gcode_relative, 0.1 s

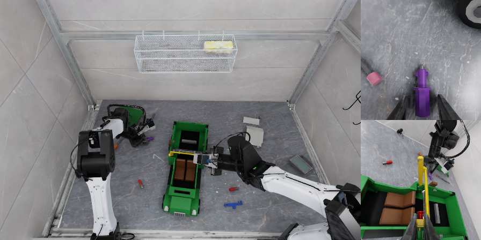R 283 0 185, 38 82 -43, 85 -12 52, 11. L 478 245 19, 25 -47 -85, -89 -46 -1, 42. Camera -111 65 899, 63 0 -78, 0 -100 0

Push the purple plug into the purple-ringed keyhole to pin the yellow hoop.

T1 G91 G1 X0.0 Y0.0 Z0.0 A0.0 B0.0 C0.0 S0.0
T2 G91 G1 X-0.3 Y0.5 Z-0.7 A0.2 B0.1 C0.0 S43.2
